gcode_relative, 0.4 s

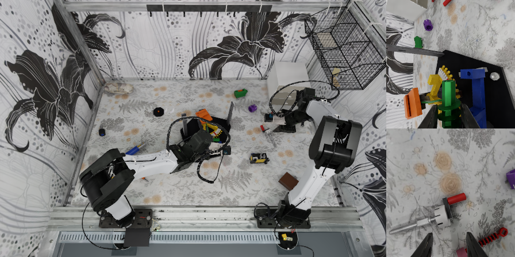R 391 -339 65, 20 36 -91, 98 -4 20, 41. L 289 -28 118, 64 -47 -60, -69 0 -73, 26. Camera -125 39 903, 52 1 -86, 0 -100 -1

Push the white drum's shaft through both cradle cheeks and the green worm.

T1 G91 G1 X-4.0 Y0.1 Z-1.2 A4.8 B6.8 C-22.0 S41.3
T2 G91 G1 X0.0 Y0.0 Z0.0 A0.0 B0.0 C0.0 S0.0
